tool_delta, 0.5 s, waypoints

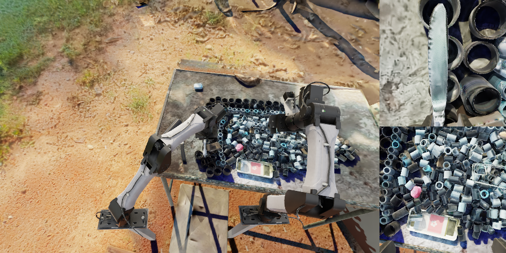R 362 659 442, -3 89 45, 100 2 3, 92. L 86 886 525, 8 98 20, 100 -8 -2, 24. Camera 955, 0 83 55, 100 0 0

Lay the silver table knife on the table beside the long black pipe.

L495494513503497500499
